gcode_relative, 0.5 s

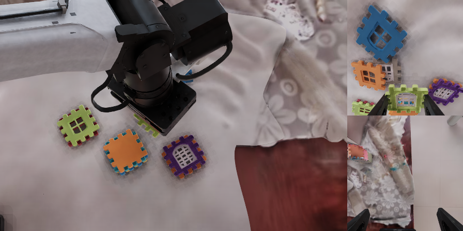R 270 -438 310, 45 2 -89, 1 -100 -2, 95. L 147 66 45, 2 3 -100, -73 -69 -3, 50. Camera -118 13 711, 36 4 -93, -11 -99 -9

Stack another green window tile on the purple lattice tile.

T1 G91 G1 X0.0 Y0.0 Z0.0 A0.0 B0.0 C0.0 S94.6
T2 G91 G1 X-26.6 Y-13.3 Z-1.2 A0.9 B0.5 C-9.3 S39.6
